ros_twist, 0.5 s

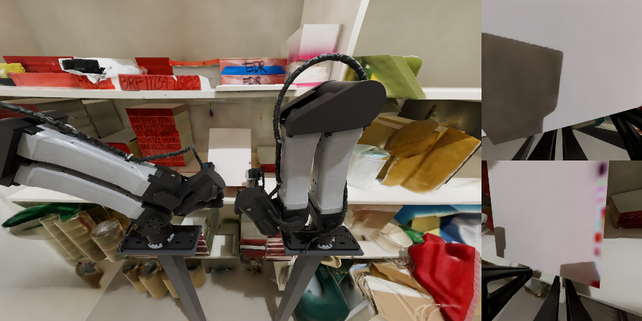R 149 -1 55, 90 38 -23, 32 -91 -24, 10. L 150 81 41, 77 -30 -57, -21 -95 22, 9. Camera -247 0 413, 87 0 -49, 0 -100 0

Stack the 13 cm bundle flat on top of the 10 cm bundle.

right_twist: {linear: {x: 0.001, y: 0.000, z: 0.000}, angular: {x: 0.00, y: 0.00, z: 0.01}}
right_gripper: {position: 0.010}
left_twist: {linear: {x: 0.000, y: 0.001, z: 0.000}, angular: {x: -0.01, y: 0.00, z: 0.00}}
left_gripper: {position: 0.010}
